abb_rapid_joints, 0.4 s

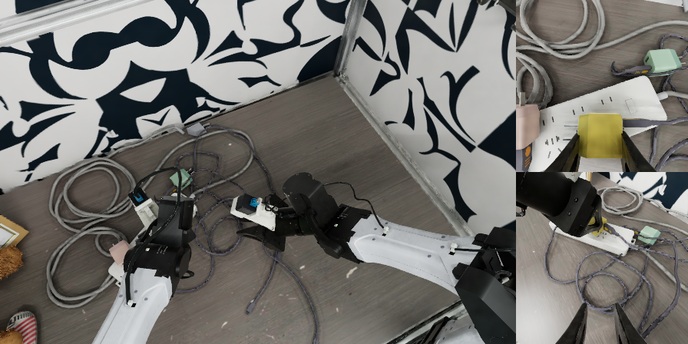R joints 19 98 51 10 -30 -20, 391 -79 98, 47 70 -54, 82 -57 -1, 29. L joints -34 122 93 -30 -25 -38, 475 84 70, 62 11 -78, 19 -98 1, 42. Camera 164 -9 776, 43 -20 -88, -45 -89 -1
T_ROB_R: MoveAbsJ [19.4,98.0,50.8,9.6,-29.9,-20.0], vmax, fine, tool0;
T_ROB_R: g_MoveTo 29.2;
T_ROB_L: MoveAbsJ [-33.7,122.5,93.1,-30.4,-25.5,-38.3], vmax, fine, tool0;
T_ROB_L: g_MoveTo 41.7;

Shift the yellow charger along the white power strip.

T_ROB_R: MoveAbsJ [19.4,98.0,50.8,9.7,-30.2,-20.4], vmax, fine, tool0;
T_ROB_R: g_MoveTo 30.1;
T_ROB_L: MoveAbsJ [-33.7,122.7,92.9,-31.4,-26.3,-38.3], vmax, fine, tool0;
T_ROB_L: g_MoveTo 0.0;
